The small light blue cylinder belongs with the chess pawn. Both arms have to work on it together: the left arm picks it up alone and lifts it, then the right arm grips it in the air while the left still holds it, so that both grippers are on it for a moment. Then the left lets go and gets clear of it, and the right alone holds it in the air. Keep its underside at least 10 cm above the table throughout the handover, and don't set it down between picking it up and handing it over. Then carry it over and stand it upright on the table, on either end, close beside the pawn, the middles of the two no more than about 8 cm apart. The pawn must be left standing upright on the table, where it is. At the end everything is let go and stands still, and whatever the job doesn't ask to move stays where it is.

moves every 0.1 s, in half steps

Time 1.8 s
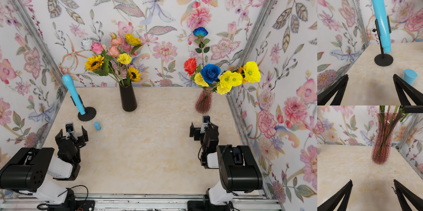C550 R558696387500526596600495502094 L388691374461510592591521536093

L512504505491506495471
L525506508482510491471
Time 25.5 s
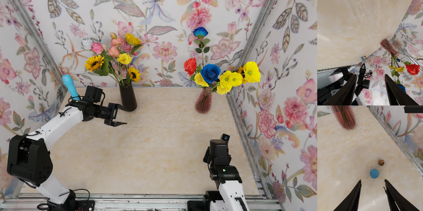C550 R570696343528572564591501459054 L463672378579558520521444580059

R508492494498504494500
R507488496
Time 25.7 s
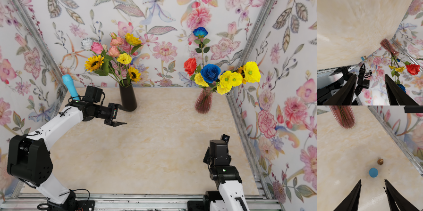C550 R570696343529572563591500458054 L463672378579558520521444580059

R504486499
R504488502
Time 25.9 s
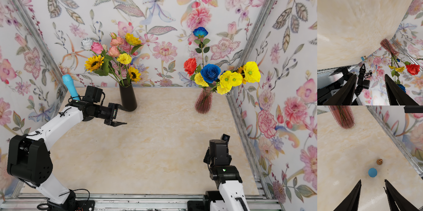C550 R570695343530572563591499458054 L463672378579558520521444580059

R503492500
hold
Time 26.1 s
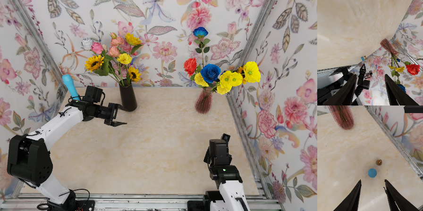C550 R571695343531571563590499457054 L463672378579558520521444580059

hold
hold
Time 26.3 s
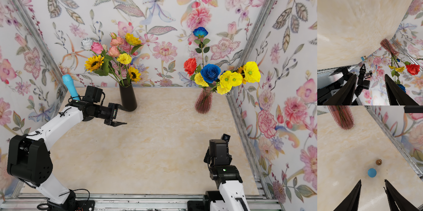C550 R571695342531571563590498457054 L463672378579558520521444580059

hold
hold
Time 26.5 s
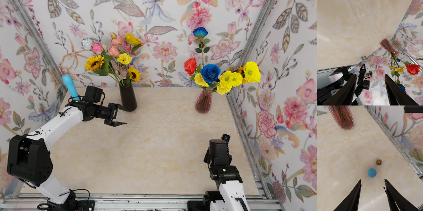C550 R571695342531571563590498457054 L463672378579558520521444580059

hold
hold
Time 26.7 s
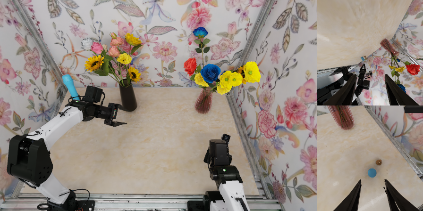C550 R571695342531571563590499457054 L463672378579558520521444580059

hold
hold
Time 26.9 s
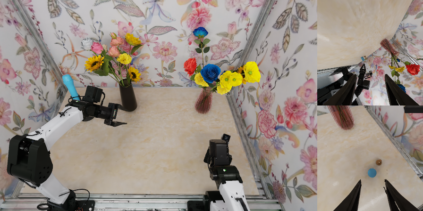C550 R571695342531571563590499457054 L463672378579558520521444580059

hold
hold
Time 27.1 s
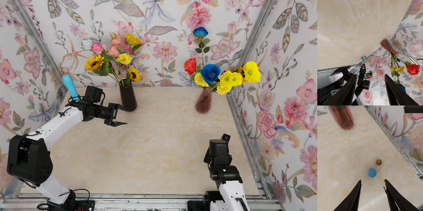C550 R571695342531571563590499457054 L463672378579558520521444580059

hold
hold
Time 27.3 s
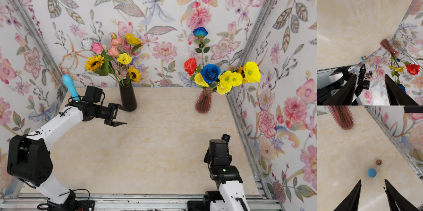C550 R571695342531571563590499457054 L463672378579558520521444580059

done
